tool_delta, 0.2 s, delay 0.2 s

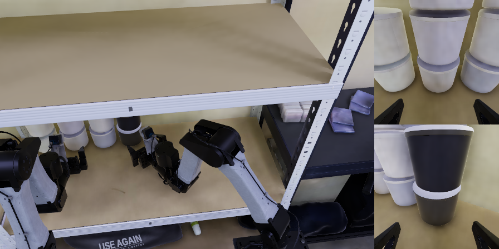R -165 824 744, -60 10 79, 80 0 61, 95. L -409 809 688, -12 24 96, 99 0 12, 94. Camera 880, 0 70 71, 100 0 0

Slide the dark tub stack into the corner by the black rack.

R493501544500497499500 L500500500500500500501
